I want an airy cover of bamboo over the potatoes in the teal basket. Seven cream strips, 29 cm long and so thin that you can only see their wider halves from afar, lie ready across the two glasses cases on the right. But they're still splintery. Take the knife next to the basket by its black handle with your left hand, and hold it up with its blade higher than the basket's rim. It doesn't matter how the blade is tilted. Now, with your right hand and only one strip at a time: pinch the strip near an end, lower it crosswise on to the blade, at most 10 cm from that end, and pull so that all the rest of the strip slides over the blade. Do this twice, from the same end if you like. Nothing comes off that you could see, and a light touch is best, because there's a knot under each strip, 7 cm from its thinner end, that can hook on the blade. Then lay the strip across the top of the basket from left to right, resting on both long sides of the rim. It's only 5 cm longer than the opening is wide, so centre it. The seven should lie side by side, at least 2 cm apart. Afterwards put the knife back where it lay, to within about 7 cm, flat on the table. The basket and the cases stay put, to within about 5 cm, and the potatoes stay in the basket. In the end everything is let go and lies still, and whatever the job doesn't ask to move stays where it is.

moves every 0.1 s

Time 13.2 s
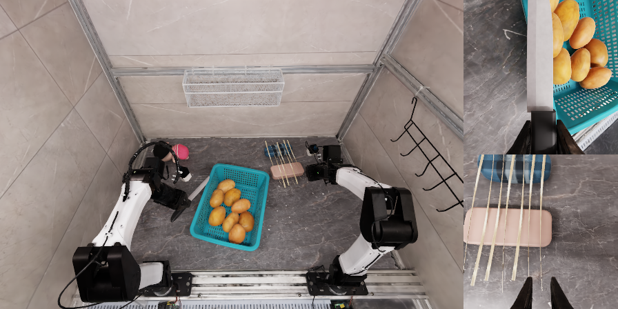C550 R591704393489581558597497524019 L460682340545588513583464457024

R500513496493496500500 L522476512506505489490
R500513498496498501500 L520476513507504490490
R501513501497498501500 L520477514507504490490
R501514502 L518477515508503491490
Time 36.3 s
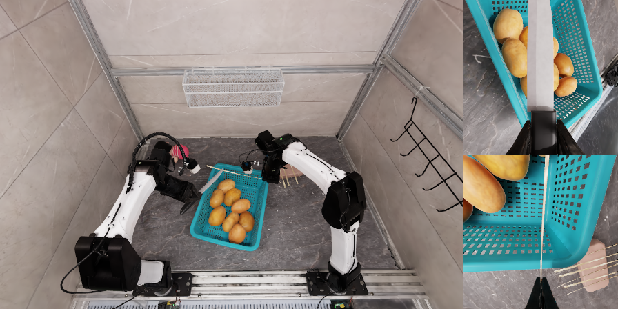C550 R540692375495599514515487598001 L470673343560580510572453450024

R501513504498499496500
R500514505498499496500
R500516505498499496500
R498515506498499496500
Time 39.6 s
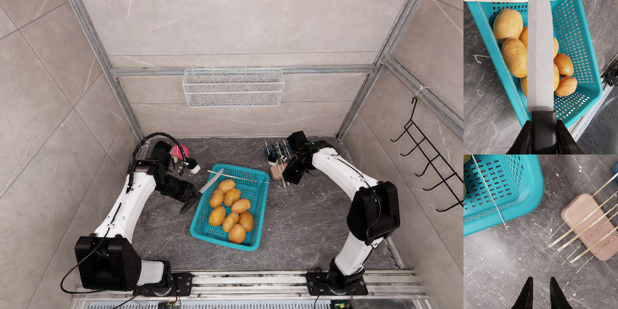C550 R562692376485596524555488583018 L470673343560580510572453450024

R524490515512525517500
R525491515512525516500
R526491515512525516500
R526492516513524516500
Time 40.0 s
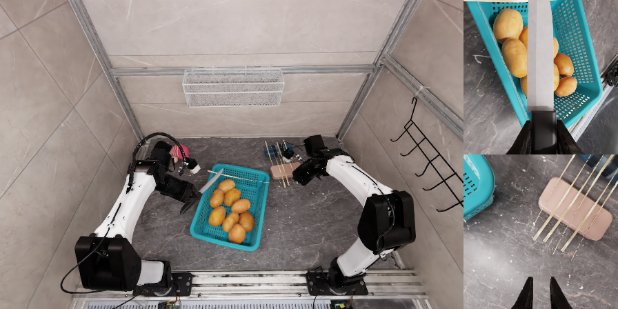C550 R572694377482592534575491565018 L470673343560580510572453450024

R525493516513524516500
R524498518513524515500
R522502520513523514500
R519512524511519511500
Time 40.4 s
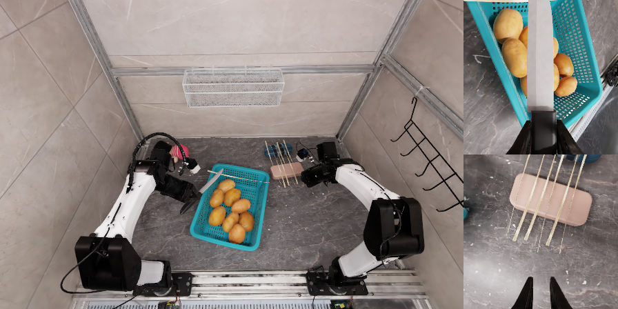C550 R581698379482588543589496545018 L470673343560580510572453450024

R515516526510515508500
R510515526509511505500
R507518523508509504500
R506516520507507503500
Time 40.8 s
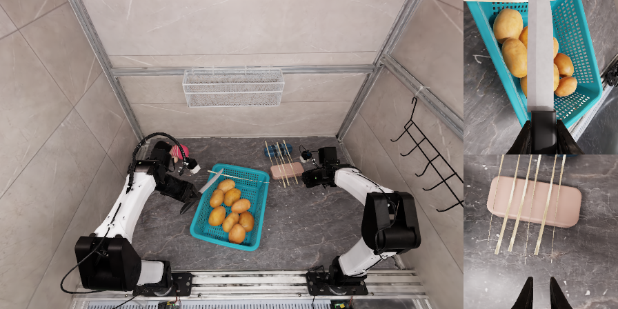C550 R584705383483586547594499535018 L470673343560580510572453450024

R507514518506507502500
R507510517506506501500
R507508514506505501500
R506507512505505501500
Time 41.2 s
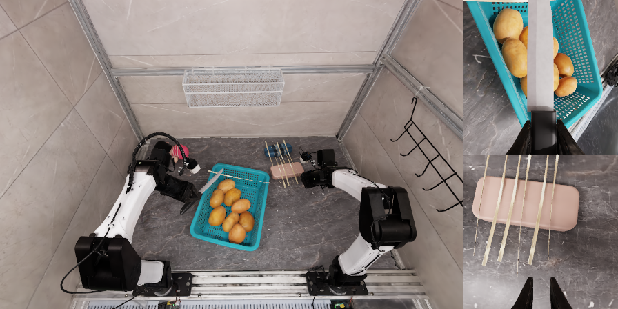C550 R585710386485586549595498532018 L470673343560580510572453450024

R506506511505505501500
R505506511505504501500
R505507510504504501500
R506506509504504501500
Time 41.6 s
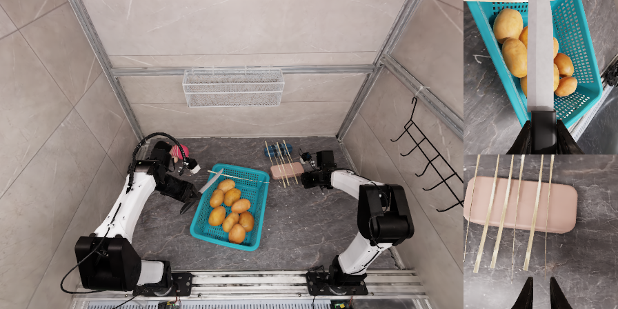C550 R586712387486585550595498530018 L470673343560580510572453450024

R505504508504504501500
R504501507504503501500
R503499506504503501500
R503499506503502501500
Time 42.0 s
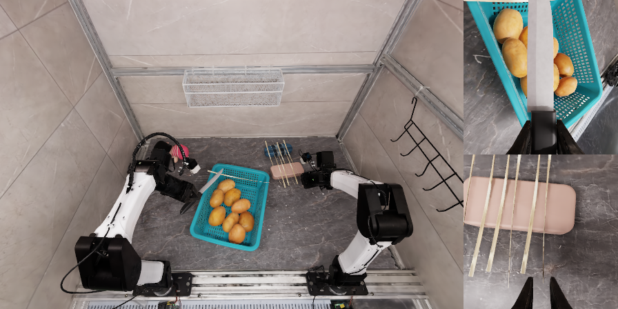C550 R586713388486585551596498529018 L470673343560580510572453450024

R503499505503502501500
R503499505503502501500
R502499504503502501500
R501500503
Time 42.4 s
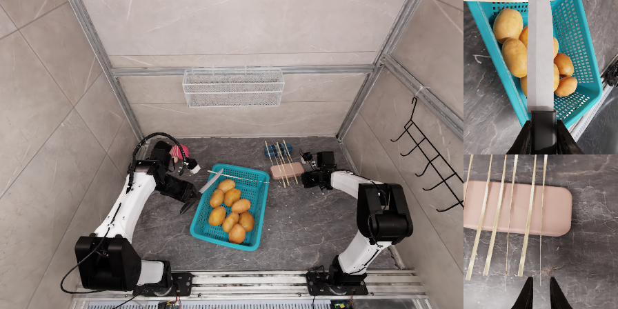C550 R587713389486584553596498528018 L470673343560580510572453450024

hold
hold
hold
hold
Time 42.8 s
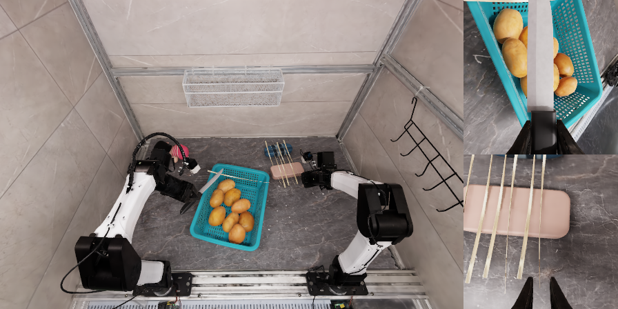C550 R587713389486583554596498527018 L470673343560580510572453450024

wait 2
R499506503
R498510507
R497511510
R497505510
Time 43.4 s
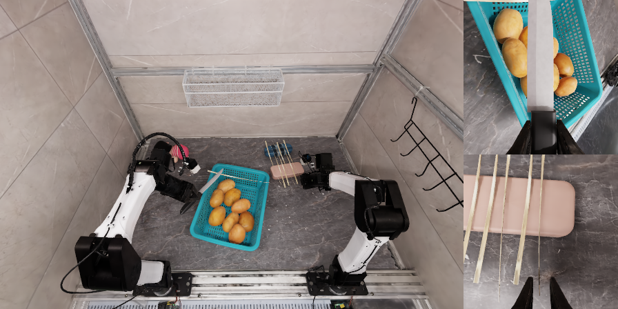C550 R587718389486585551596499527018 L470673343560580510572453450024

R497500510
R497497510504499499500
R498499510503499499500
R498502508
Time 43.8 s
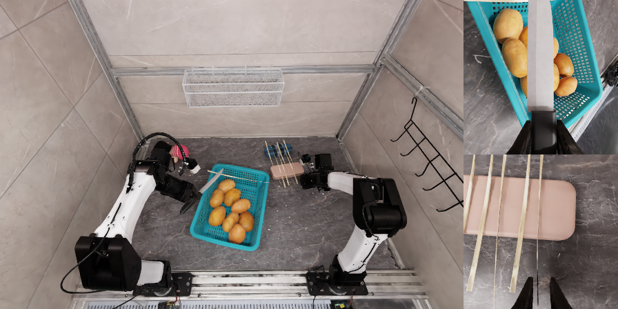C550 R587719391486584552596499527018 L470673343560580510572453450024

R498504506
R498502506
R498500505
R498499504
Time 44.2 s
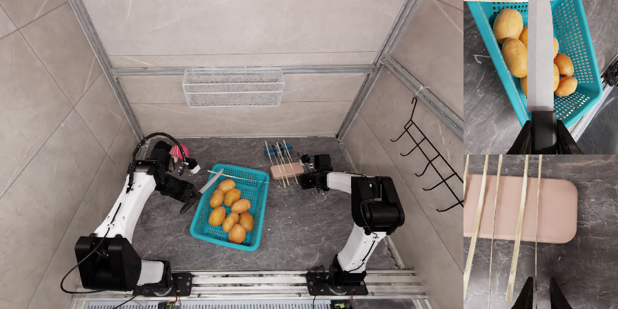C550 R587721392487584553596499527018 L470673343560580510572453450024

R498498503
R498499502
R498499501
R498499501
R499499501
R498499501
R498499501
R498499501
R498499501
R498499501
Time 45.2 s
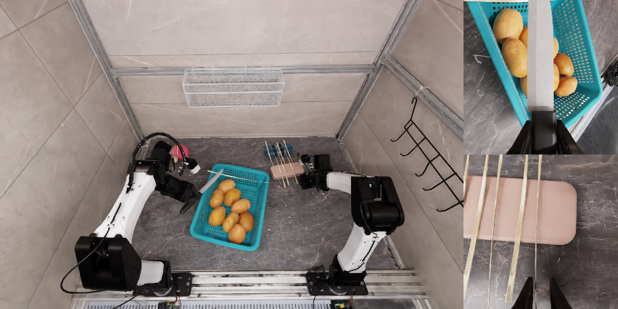C550 R587721392487584553596498527018 L470673343560580510572453450024

hold
hold
R500499501501500500482
R500499501501500500482
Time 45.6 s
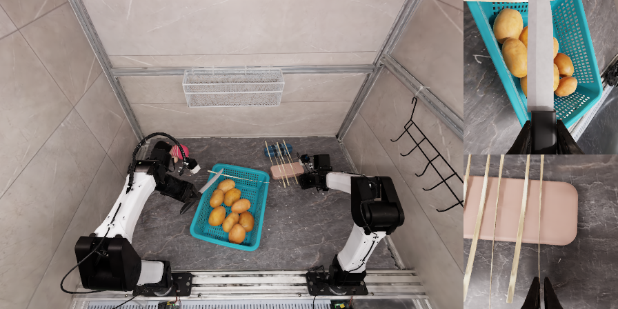C550 R587721392487584553596498527003 L470673343560580510572453450024

R500499501500500500495
hold
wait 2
R502487500502500501500
R504474501504500501500
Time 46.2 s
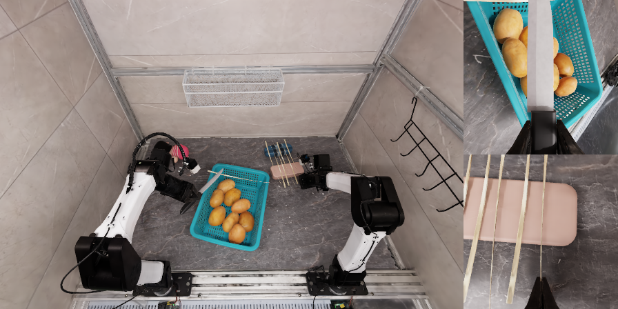C550 R587720392487584553596498527001 L470673343560580510572453450024

R498454494504498501500
R492434488505497502500
R486423483506495502500
R482425477504494502500
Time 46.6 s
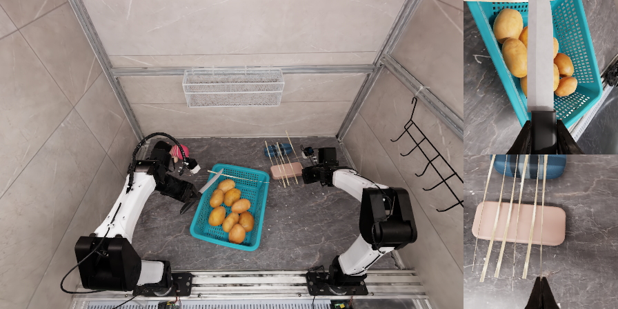C550 R585702391486579559596496529001 L470673343560580510572453450024

R475440470500493502500
R471452466498492502500
R467466464496491501500
R466474465496490501500
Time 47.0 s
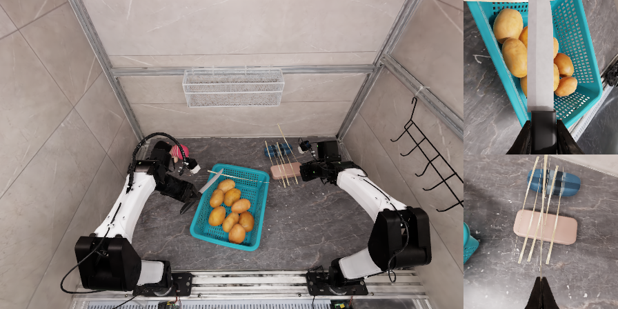C550 R575687383479579558592496538001 L470673343560580510572453450024

R470480470496490501500
R470483472497491500500
R468484473498491500500
R464484473499490500500
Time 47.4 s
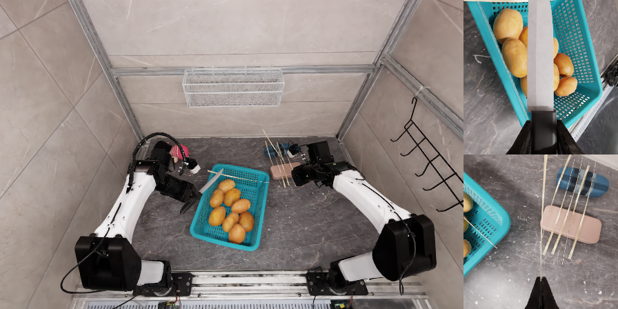C550 R563684375473581552586497550001 L470673343560580510572453450024

R465483473499491500500
R467483475500492501500
R467483475500493501500
R467483475500493501500
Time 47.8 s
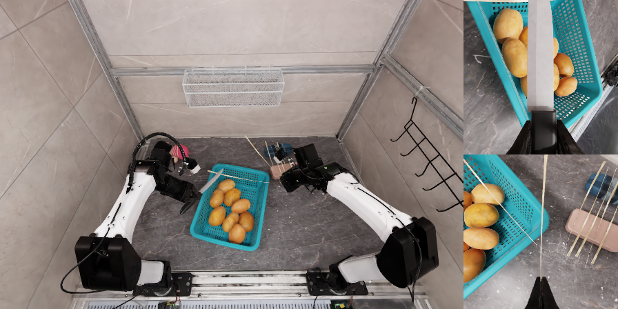C550 R550682367467582547579497561001 L470673343560580510572453450024

R466482476500493501500
R467482476500493501500
R468484476499493500500
R468485476499493500500
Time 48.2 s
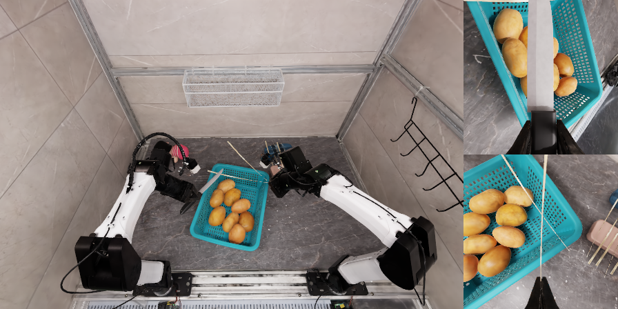C550 R537678359461582542571497571001 L470673343560580510572453450024

R468487477498493500500
R468491477498493499500
R468493477497494499500
R467492477497493499500
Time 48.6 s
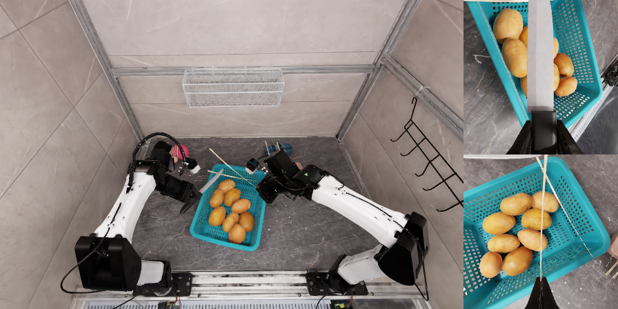C550 R524675351457583537561497579001 L470673343560580510572453450024

R467491479498493499500
R468491482498493499500
R471493484498494499500
R481495489498497499500
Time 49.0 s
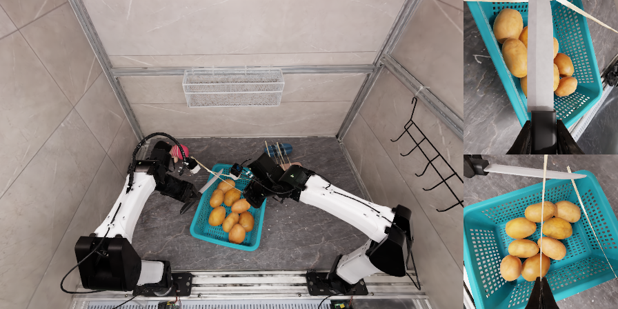C550 R512673345454583531552497585001 L470673343560580510572453450024

R486497497
R488498503
R487498506499501500500
R489498505
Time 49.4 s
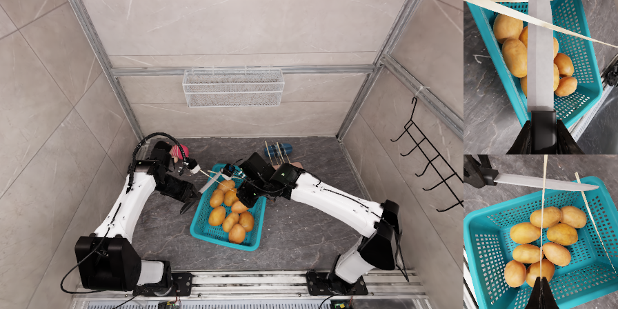C550 R507673346454584530551498586001 L470673343560580510572453450024

R491497504
R493496503
R493497502
R494498502
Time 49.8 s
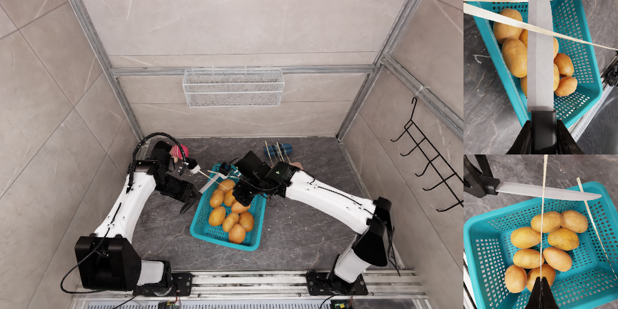C550 R504673347454584529551498586001 L470673343560580510572453450024

R493498503
R495497503
R498497502
R501497500
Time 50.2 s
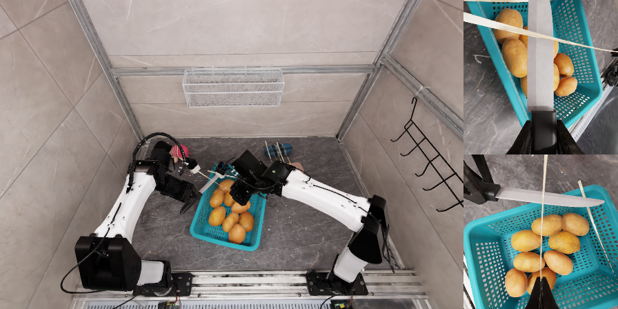C550 R502673348454584529551498586001 L470673343560580510572453450024

R502496500
R502496500
R501496500
R501497500
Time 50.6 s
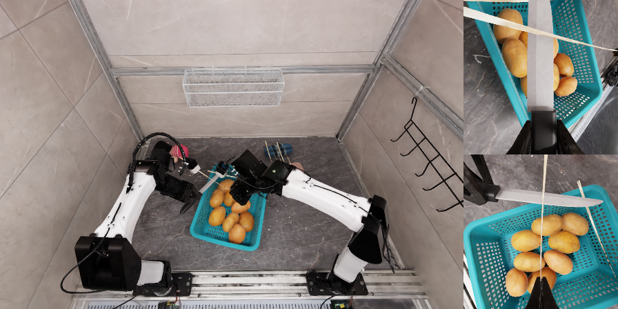C550 R502673348454584529551498586001 L470673343560580510572453450024

hold
hold
hold
hold
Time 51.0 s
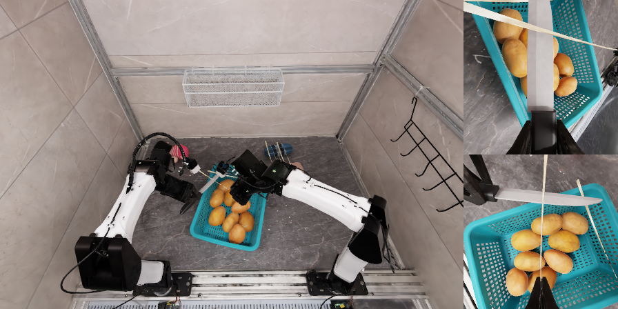C550 R503673348455584529552498585001 L470673343559580510572453450024

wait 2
R496499503500499500507
R492500506
R487502509
R486507510
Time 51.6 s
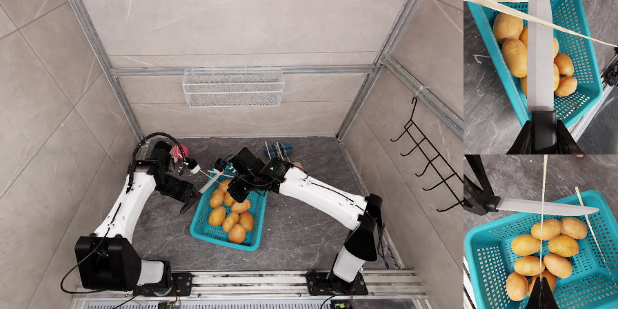C550 R500672350454583530552498585001 L470673343559580510572453450024

R486508510
R486507510
R492509506
R497513502499499498500
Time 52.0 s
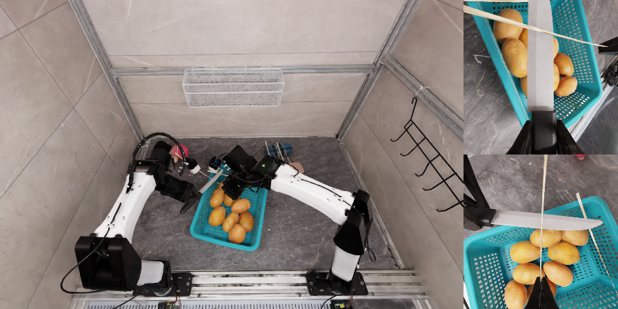C550 R496673353454584530552498585001 L470673343559580510572453450024

R501516499498499497500
R502520499498499496500
R503523498497499495500
R504524497497499495500
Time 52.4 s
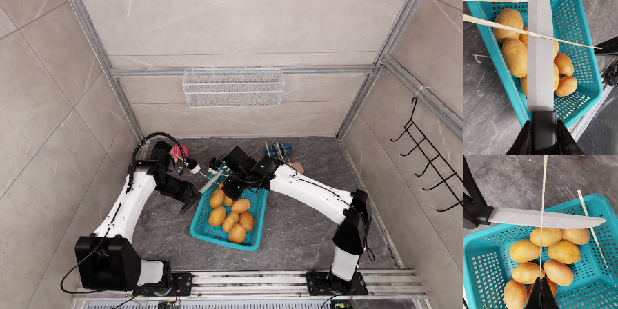C550 R496675352455585529552498585001 L470673343559580510572453450024

R511521492497500495500
R517518487497500495500
R525513481498499496500
R535507475498500496500 L501498501
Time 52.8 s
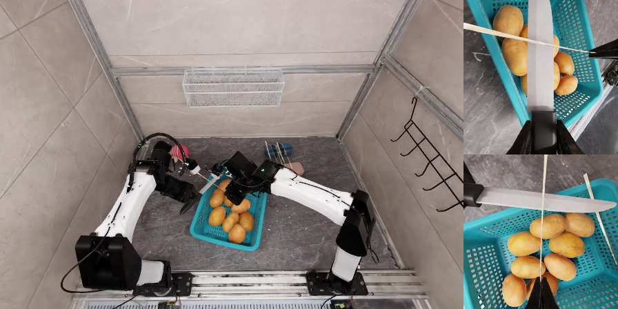C550 R500680349459587527552499585001 L470674342559580509573452450024

R540506471498500496500 L501497502
R541505470498500497500 L501497502
R532504476 L501497501
R532506476499499498500 L501498501
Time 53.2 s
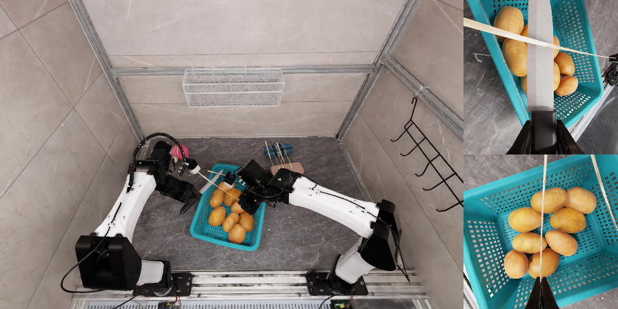C550 R512680341461588525552498585001 L470674343559580510573453450024

R533508475 L501498500
R535511473499500498500 L501498500
R535510473 L501498500
R535512473499500498500 L501498500
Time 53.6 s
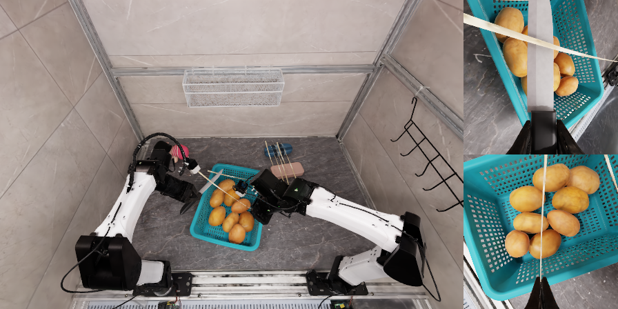C550 R522682333462589525552498586001 L470674343559580510573453450024

R534514475 L501498500
R535516475 L501498500
R536520474
R533520476
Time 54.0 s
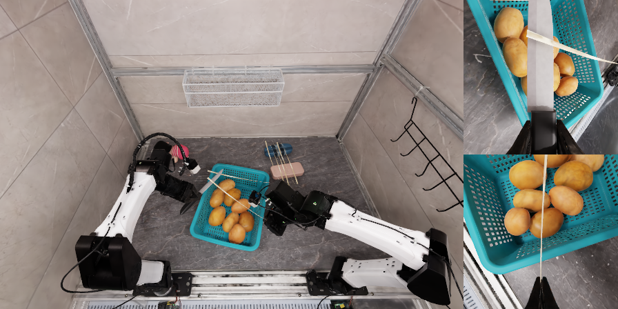C550 R533686326462589525552498586001 L470674343559580510572453450024

R532520476
R533521475500500500500
R525518481
R522515483
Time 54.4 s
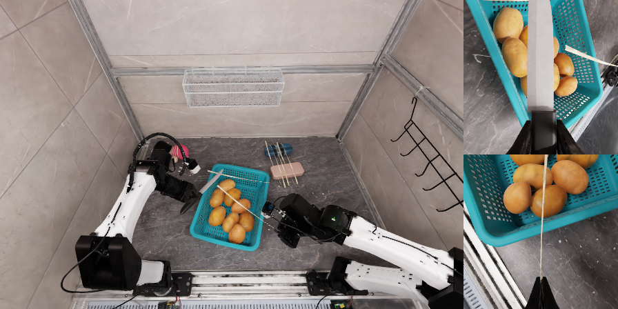C550 R542690319461588526552498586001 L470674343559580510572452450024

R519512486
R513501490
R506485497498500497500
R497473503498500497500
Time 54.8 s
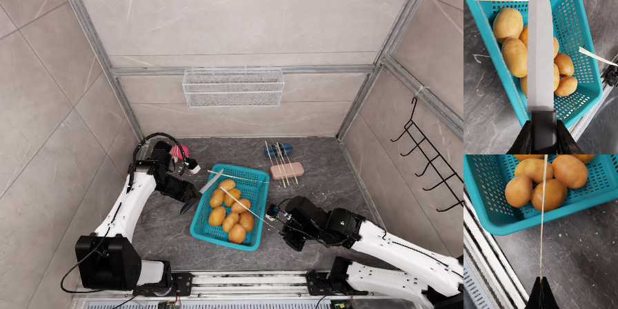C550 R544687317461588526552498586001 L470673343560580510572452450024

R493465506498500497500
R499480502498500497500
R505494498498500496500
R508504495498500496500
